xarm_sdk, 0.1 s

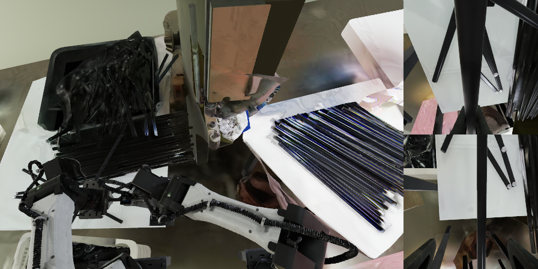R 189 131 97, 12 32 -94, 99 -6 11, 84. L 210 292 83, 15 -18 -97, 99 -5 16, 10. Camera 54 12 798, 45 -3 -89, -7 -100 0
right.set_servo_cartesian([188.7, 130.9, 96.9, 173.5, -19.2, 88.4])
right.set_gripper_position(760)
left.set_servo_cartesian([209.7, 291.5, 83.3, 170.7, 9.6, 85.8])
left.set_gripper_position(94)

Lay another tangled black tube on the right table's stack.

right.set_servo_cartesian([195.9, 138.8, 91.8, 169.9, -19.8, 89.6])
left.set_servo_cartesian([205.7, 289.2, 90.2, 169.8, 9.5, 84.1])
left.set_gripper_position(0)
